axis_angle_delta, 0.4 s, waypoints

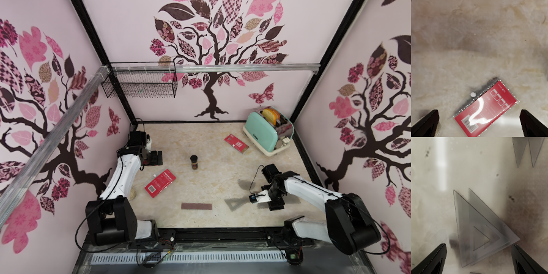R 157 -259 24, -1 -1 -100, 99 13 -1, 73. L 327 337 164, 45 3 -89, 8 -100 0, 92. Camera -129 64 881, 64 -1 -76, -2 -100 -1

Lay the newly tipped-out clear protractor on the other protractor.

right position: 3.7 3.2 3.4; rotation: 0.01 -0.07 -1.00 6.7; gripper: 7.8
left position: 0.0 0.0 0.1; rotation: 0.94 0.02 0.34 0.3
